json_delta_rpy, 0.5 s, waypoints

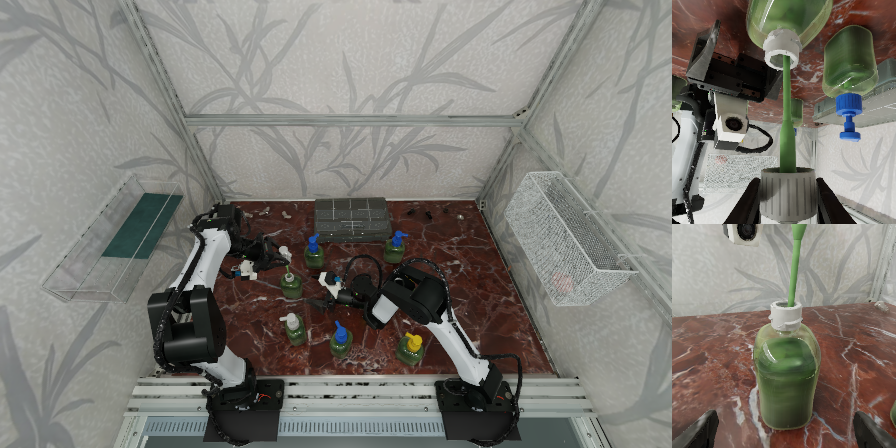R 294 148 56, 25 97 -4, 97 -25 0, 82. L 322 217 199, 20 -72 -67, 94 33 -8, 32. Camera -115 56 886, 64 1 -77, 1 -100 -1

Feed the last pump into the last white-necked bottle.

{"right": {"position": {"x": -0.1, "y": -0.2, "z": -0.2}, "rotation": {"roll": -0.1, "pitch": -0.1, "yaw": 0.0}, "grip": 0.87}, "left": {"position": {"x": -6.9, "y": -0.9, "z": -17.2}, "rotation": {"roll": 0.0, "pitch": -3.0, "yaw": 0.1}, "grip": 0.00}}
